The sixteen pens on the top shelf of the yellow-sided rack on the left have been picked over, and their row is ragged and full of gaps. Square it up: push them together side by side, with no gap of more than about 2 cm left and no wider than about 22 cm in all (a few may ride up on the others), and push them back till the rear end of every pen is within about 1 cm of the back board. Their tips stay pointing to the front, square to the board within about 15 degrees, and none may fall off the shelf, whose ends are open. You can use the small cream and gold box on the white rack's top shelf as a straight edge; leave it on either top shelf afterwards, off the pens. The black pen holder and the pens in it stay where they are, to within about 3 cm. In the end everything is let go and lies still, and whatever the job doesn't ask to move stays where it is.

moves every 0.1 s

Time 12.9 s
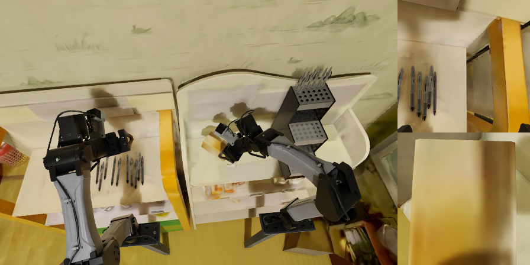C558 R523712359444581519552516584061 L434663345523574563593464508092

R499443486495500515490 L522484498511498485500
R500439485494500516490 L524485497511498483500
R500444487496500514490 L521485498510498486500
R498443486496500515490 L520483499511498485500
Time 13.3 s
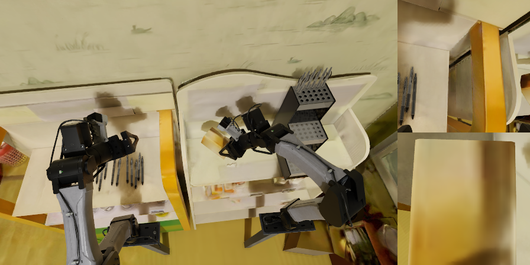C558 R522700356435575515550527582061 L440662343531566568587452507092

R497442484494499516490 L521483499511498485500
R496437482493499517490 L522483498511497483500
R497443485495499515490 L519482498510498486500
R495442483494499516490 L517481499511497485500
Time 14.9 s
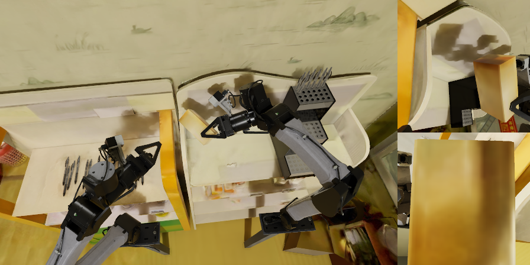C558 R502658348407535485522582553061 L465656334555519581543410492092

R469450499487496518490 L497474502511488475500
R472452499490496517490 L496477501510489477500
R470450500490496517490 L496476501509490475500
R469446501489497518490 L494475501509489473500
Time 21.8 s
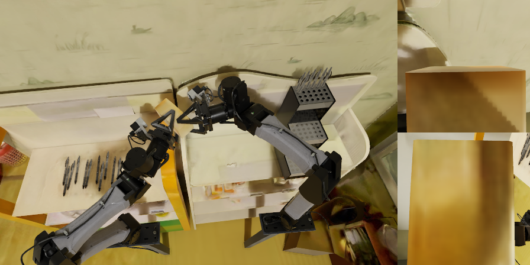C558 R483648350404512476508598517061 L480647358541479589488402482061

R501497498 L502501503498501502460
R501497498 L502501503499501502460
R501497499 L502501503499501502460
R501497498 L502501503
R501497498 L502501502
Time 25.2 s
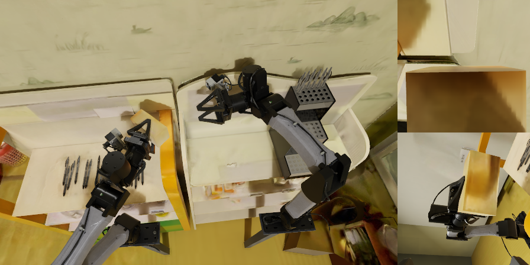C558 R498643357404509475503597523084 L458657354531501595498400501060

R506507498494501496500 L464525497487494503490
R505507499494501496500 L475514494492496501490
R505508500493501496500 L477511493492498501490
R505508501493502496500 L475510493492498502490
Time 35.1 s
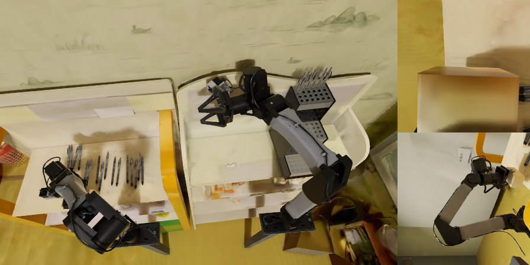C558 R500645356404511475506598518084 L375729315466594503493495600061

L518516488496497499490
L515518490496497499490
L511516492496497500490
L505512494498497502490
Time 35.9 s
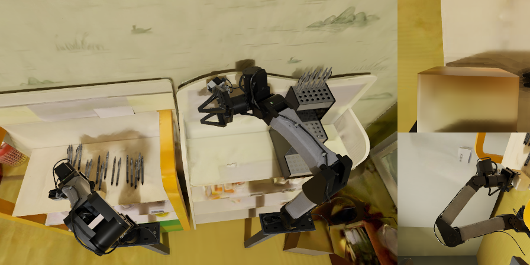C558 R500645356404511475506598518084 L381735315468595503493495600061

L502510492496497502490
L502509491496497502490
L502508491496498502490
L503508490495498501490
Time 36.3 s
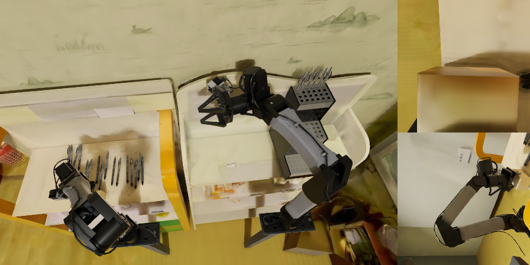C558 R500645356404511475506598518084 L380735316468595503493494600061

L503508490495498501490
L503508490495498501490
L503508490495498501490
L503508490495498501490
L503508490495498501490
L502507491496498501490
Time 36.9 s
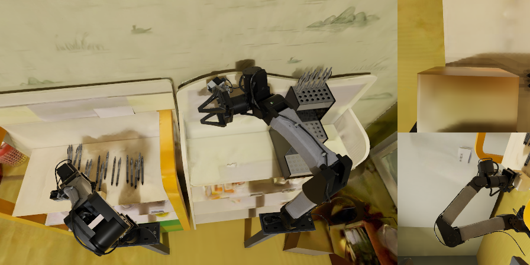C558 R500645356404511475506598518084 L381736314467594501492496600061

L501504493497498501490
L500502496
L500502496
L501502496
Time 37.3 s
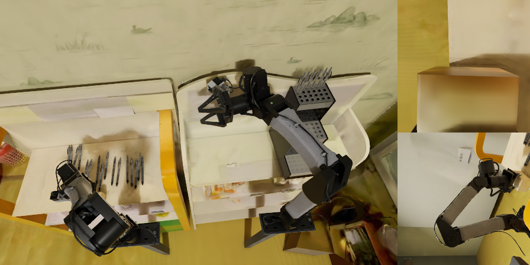C558 R500645356404511475506598518084 L381736314466594500492497600061

L501502497
L501502497
L501502497
L501502497
L501502497
L501502497
L501502497
L501502497
L501506503499499500514
L500510509499500500507
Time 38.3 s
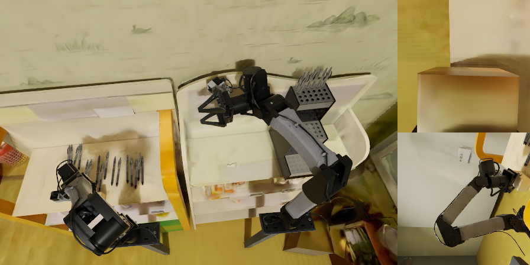C558 R500645356404511475506598518084 L381737314466594499491498600067

L500509523
L498504536
L495497547503499501500
L491490554506498502500
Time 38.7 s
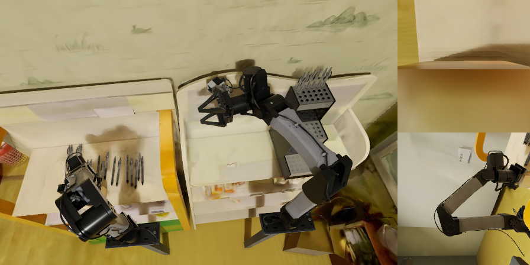C558 R500645356404511475506598518084 L382741322468595495493503600068

L491489554506497502500
L493491551505497502500
L495493548503497501500
L496493547503498500500
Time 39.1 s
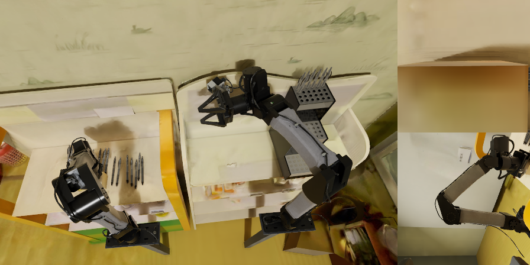C558 R500645356404511475506598518084 L380740338466594498493499600068

L497493547502498500500
L498493546
L500494532
L501495520
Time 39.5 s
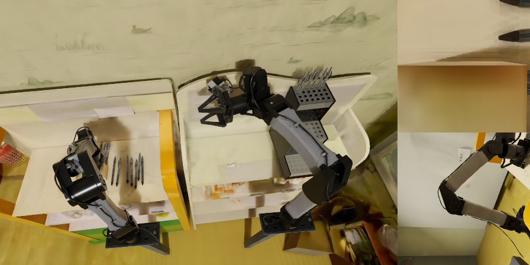C558 R500645356404511475506598518084 L378740347465594492491505599068

L501493520506500499500
L499493507507501498500
L497493494507501498500
L499488481507501498484
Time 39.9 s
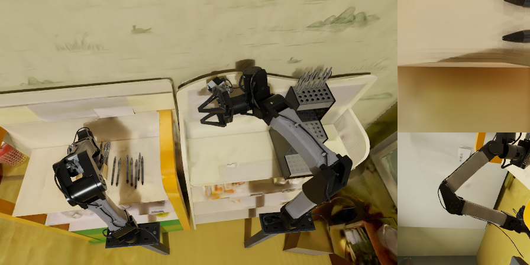C558 R500645356404511475506598518084 L378741345465594493489503599066

L503481471507502499484
L505478470505503499488
L509471468504503499490
L513467464503504498491
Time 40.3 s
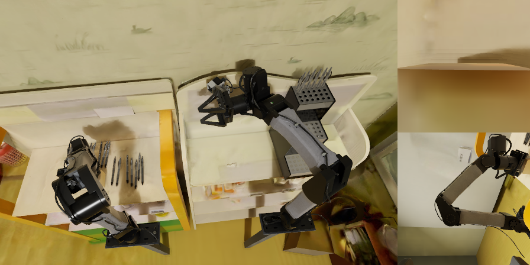C558 R500645356404511475506598518084 L379736335463593497488499599061

L523472460502504497491
L532480459500504496490
L535491465498504495490
L537499470498503494490
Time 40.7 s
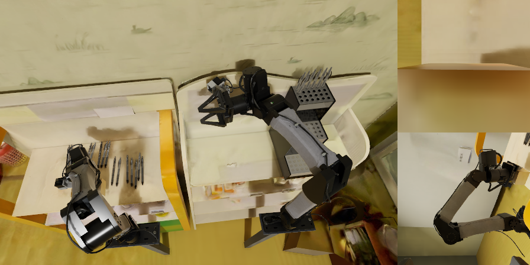C558 R500645356404511475506598518084 L385730323462593499489497599061

L535502476498503495490
L533502480499502496490
L527501483500500496490
L519499487500499497490
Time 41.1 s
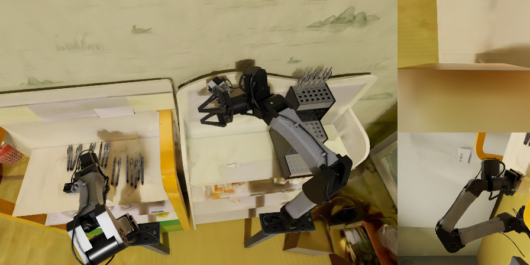C558 R500645356404511475506598518084 L394732319464593499492498600061

L513502492500499497490
L510505496
L508507498
L506507501
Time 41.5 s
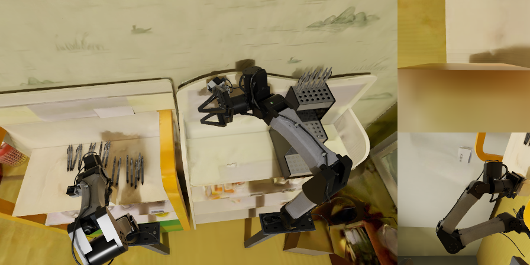C558 R500645356404511475506598518084 L396734317465594497491500600061

L504507504
L504507505
L503507506
L503505505
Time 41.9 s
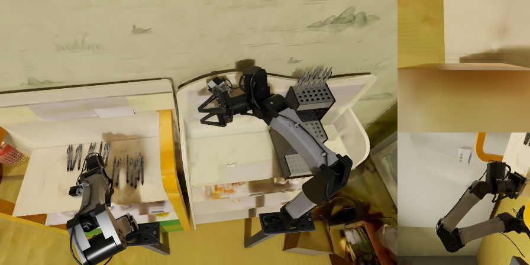C558 R500645356404511475506598518084 L397736317466594497491500600061

L502502504
L502500503
L502499503
L502499502
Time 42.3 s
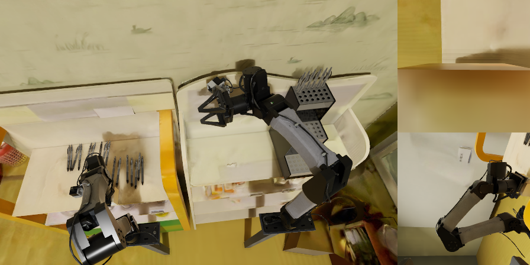C558 R500645356404511475506598518084 L397737318465594497491499600061

L502499502
L502499502
L502499502
L502499502
L503499502
L502499502
L502499502
L502499502
L502499502
L501503508501500499514
L501506514501500499507
L500504525
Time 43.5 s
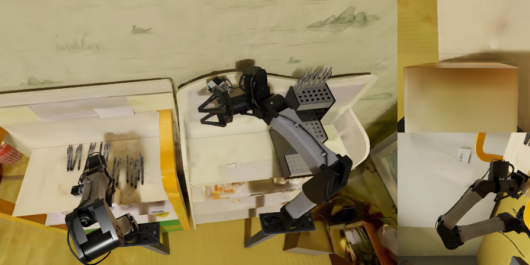C558 R500645356404511475506598518084 L398739318467594495491502600069

L499499536
L496493547505499501500
L495491551507499501500
L496491548506498501500
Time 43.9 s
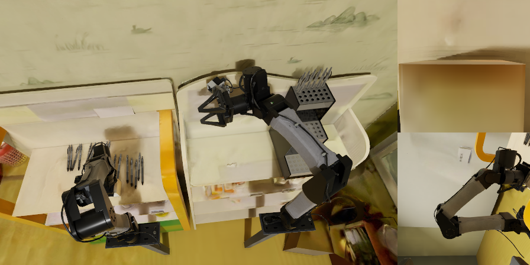C558 R500645356404511475506598518084 L397739330467594496492502600068

L497492546505498501500
L498493544503499500500
L498493543
L497494544
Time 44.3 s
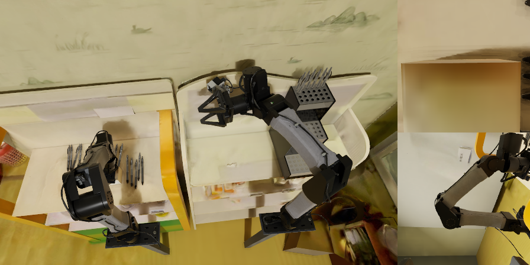C558 R500645356404511475506598518084 L396739344466594498492499600068

L498495545
L499496533
L500496522
L501494522506500500500
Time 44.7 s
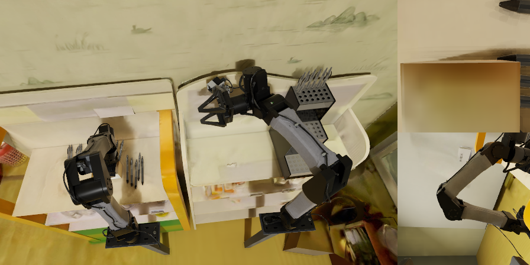C558 R500645356404511475506598518084 L395739349466594491490506599068

L496494508508500500500
L491494493508500500500
L492494493508501500500
L496487484507501499484
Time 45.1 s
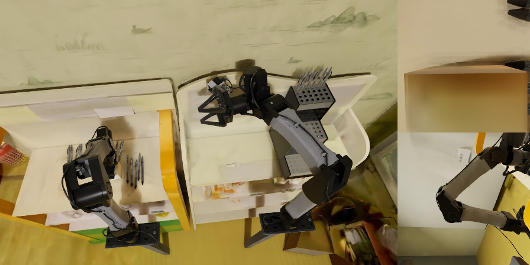C558 R500645356404511475506598518084 L394739346465594495489501599066

L503483475504502499484
L506483466502502498489
L511478464501502498491
L515476462500503498491
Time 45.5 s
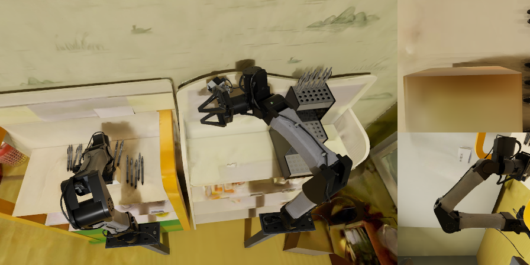C558 R500645356404511475506598518084 L395734339463593500489496599061

L519477461498503497491
L528484460496503497490
L535490461495502496490
L538495463495501496490
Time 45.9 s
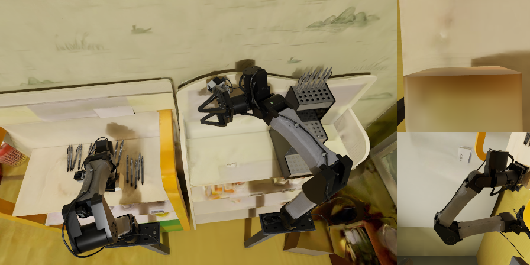C558 R500645356404511475506598518084 L402729330464593502493495600061

L539498464496499497490
L540499465496497498490
L539501467496496498490
L535501467496494498490
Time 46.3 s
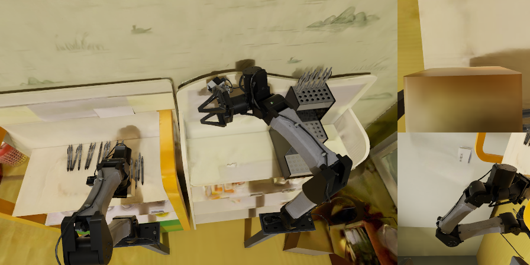C558 R500645356404511475506598518084 L415730324465594504497495600061

L530502468496493499490
L526502470496493499490
L521502472496493499490
L513500475496493499490
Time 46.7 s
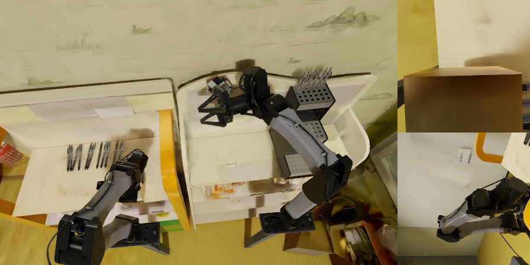C558 R500645356404511475506598518084 L425731321465594504495494600061

L506503480496494499490
L502506484495495499490
L501508486495497499490
L502509490495498499490
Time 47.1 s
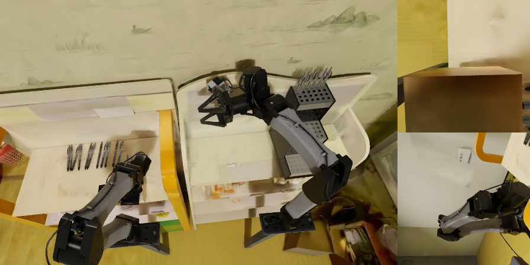C558 R500645356404511475506598518084 L425733318465593502491495599061

L503509493496499499490
L504509496497500499490
L504509496497500498490
L503507496497500498490
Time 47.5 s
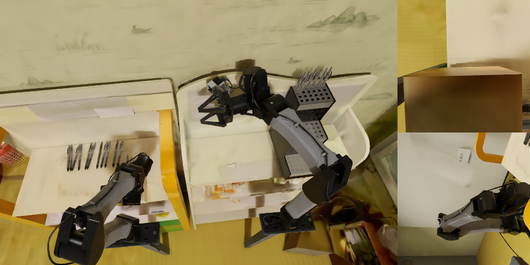C558 R500645356404511475506598518084 L426736319464593501491495600061

L502504495497499498490
L502502494497499498490
L502501493497499499490
L501501492496500499490
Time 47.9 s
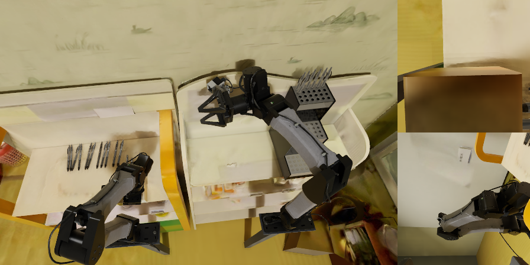C558 R500645356404511475506598518084 L426736320465594502491495599061

L501501491496500499490
L501501491496500499490
L501501491496500499490
L501501492496500499490
L501501492496500499490
L501501491496500499490
L501501491496500499490
L501501491496500499490
L501501491496500499490
L500504497496500499514
L499507504496499499507
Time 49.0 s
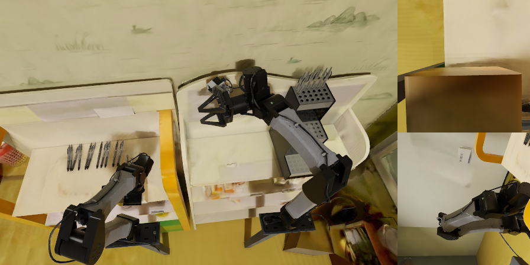C558 R500645356404511475506598518084 L426737319465594500491496600067

L498506519497500499500
L499502533
L500497547502501498500
L501494556504502497500
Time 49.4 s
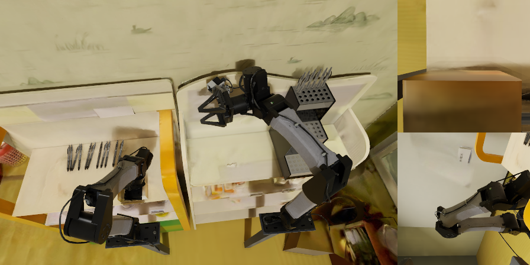C558 R500645356404511475506598518084 L425739326464593495489501599068

L500495556504503498500
L498495553503503498500
L498495552503503499500
L497495552503503499500
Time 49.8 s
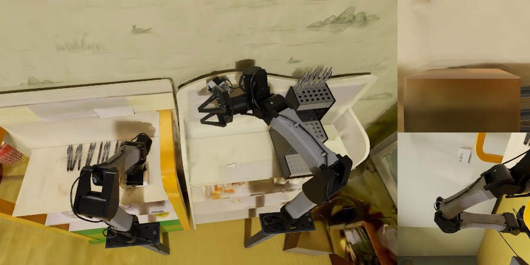C558 R500645356404511475506598518084 L425739341465594496489500599068

L496496553503503499500
L495496553502503499500
L495496546502502500500
L496496530
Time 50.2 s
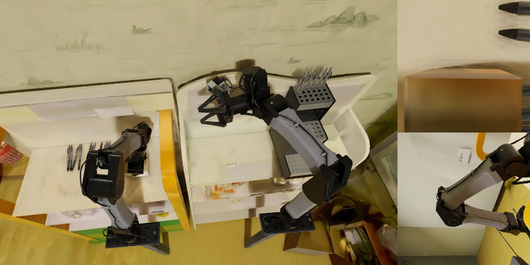C558 R500645356404511475506598518084 L424739351465593492490505599068

L497496525505502500500
L499495511508501499500
L502495496508501499500
L502496493508501499500
